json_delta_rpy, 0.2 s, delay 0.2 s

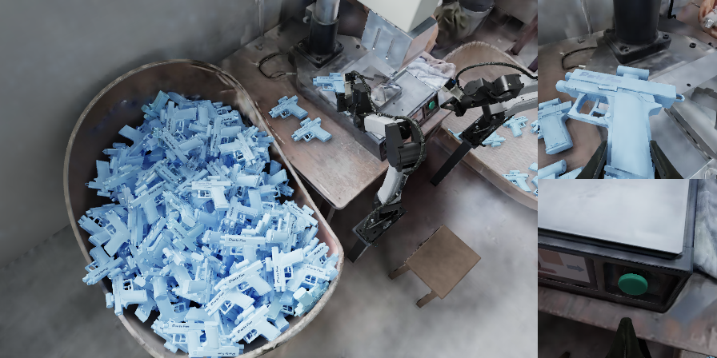R 164 -226 78, 63 17 -76, 26 -97 0, 0. L 447 102 151, 81 -39 -44, -44 -90 -1, 39. Camera -111 961 1319, 35 -30 -89, -65 -76 0

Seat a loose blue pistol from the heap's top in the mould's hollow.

{"left": {"grip": 0.00}}
